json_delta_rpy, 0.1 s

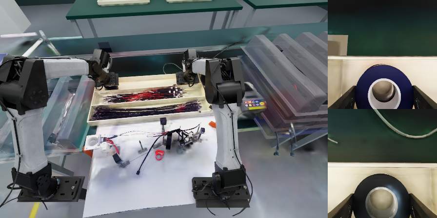R 574 -236 30, 51 5 -86, 10 -99 0, 80. L 531 204 54, 51 5 -86, 10 -99 0, 80. Camera -72 -104 626, 59 0 -81, 0 -100 0

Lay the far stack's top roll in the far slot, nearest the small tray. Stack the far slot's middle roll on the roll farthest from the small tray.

{"right": {"grip": 0.73}, "left": {"grip": 0.73}}
